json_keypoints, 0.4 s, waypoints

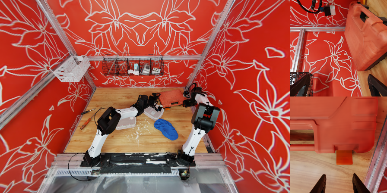R 437 -452 62, 29 7 -96, 22 -98 0, 41. L 456 -172 154, 60 -79 -16, -9 13 -99, 96. Camera -61 -56 790, 65 0 -76, 0 -100 -1
{"right": {"points": [402.2, -460.3, 177.1, 430.2, -422.6, 62.6, 443.4, -482.2, 62.4]}, "left": {"points": [384.1, -77.8, 172.9, 450.4, -164.9, 96.7, 461.1, -179.5, 211.5]}}

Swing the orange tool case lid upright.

{"right": {"points": [385.9, -469.0, 160.7, 452.6, -399.0, 71.7, 477.9, -503.1, 73.2]}, "left": {"points": [383.2, -78.3, 171.8, 450.9, -164.8, 96.2, 460.5, -179.6, 211.1]}}
